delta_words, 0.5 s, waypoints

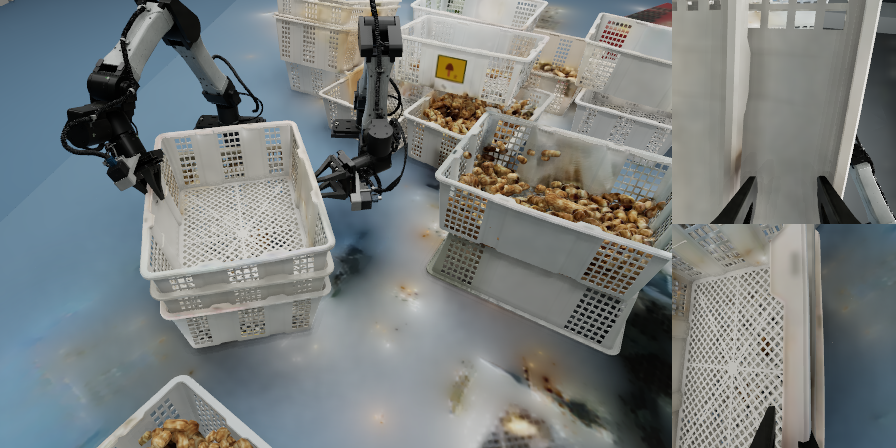R -388 611 747, 42 80 -43, -91 35 -23, 13. L -47 632 808, -87 8 -49, -2 -99 -13, 44. Camera 911, 0 68 73, 100 0 0

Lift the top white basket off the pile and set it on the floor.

R right 1 up 3 away 1 tipaway 1 close 13 L right 1 up 13 tipnear 4 tipright 1 open 1
